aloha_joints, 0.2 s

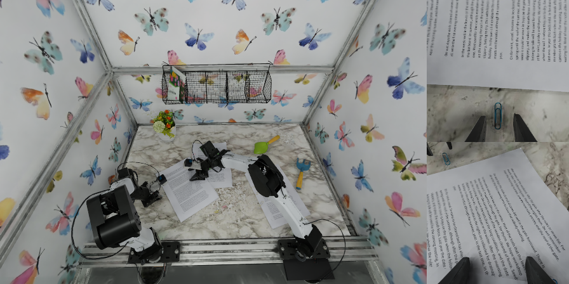R joints 43 147 113 -21 -39 -45, 358 177 16, -11 76 -64, 99 16 2, 60. L joints 26 87 38 -37 29 80, 236 333 29, 27 -40 -88, -82 -57 0, 30. Camera -122 73 873, 63 -2 -77, -2 -100 0
[0.456, 1.512, 0.661, -0.647, 0.507, 1.392, 0.31, 0.754, 2.572, 1.970, -0.373, -0.681, -0.777, 0.64]

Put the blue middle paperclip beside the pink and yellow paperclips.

[0.453, 1.553, 0.624, -0.560, 0.521, 1.370, 0.32, 0.754, 2.583, 1.968, -0.397, -0.649, -0.791, 0.63]
